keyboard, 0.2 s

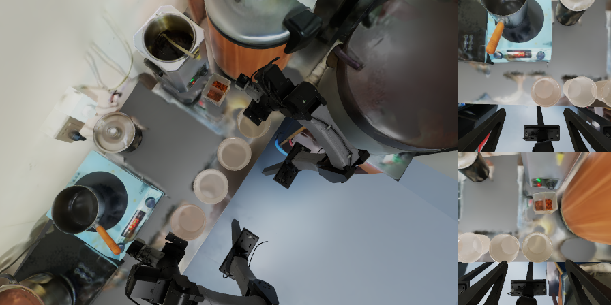R 82 751 265, -39 89 26, 55 0 83, 91. L -207 752 -205, -38 89 25, 54 -1 84, 92. Camera 1055, 0 99 13, 100 0 0

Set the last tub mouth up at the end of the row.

-
